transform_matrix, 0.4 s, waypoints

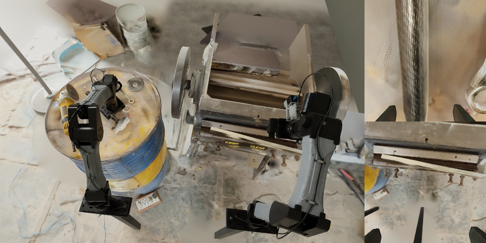R 272 -349 306, 46 2 -89, 3 -100 0, 92. L 438 385 39, 10 14 -99, 79 -61 0, 62. Camera -148 -12 988, 52 3 -85, 10 -99 2
right matrix: 0.889 0.030 0.457 0.272 0.024 -1.000 0.018 -0.349 0.457 -0.005 -0.889 0.306; gripper: 0.092
left matrix: 0.601 0.793 0.103 0.438 0.781 -0.609 0.138 0.385 0.172 -0.003 -0.985 0.039; gripper: 0.062

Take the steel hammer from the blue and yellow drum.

left matrix: 0.599 0.797 0.079 0.431 0.785 -0.604 0.137 0.392 0.157 -0.020 -0.987 0.017; gripper: 0.061
